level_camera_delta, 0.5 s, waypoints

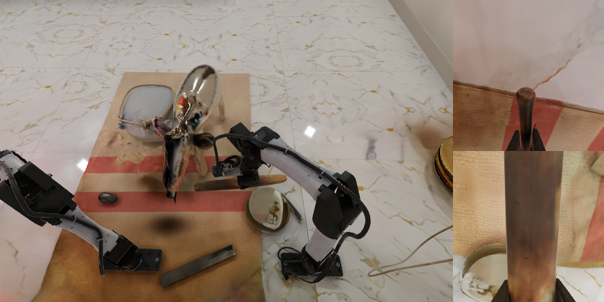R 46 767 381, -20 98 -2, -11 0 99, 38. L -644 836 351, -4 100 -1, -22 0 97, 10. Camera 928, -1 83 55, 100 1 0

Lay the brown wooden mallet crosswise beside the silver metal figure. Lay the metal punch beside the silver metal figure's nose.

R434504385500511497462 L659500499498500499490
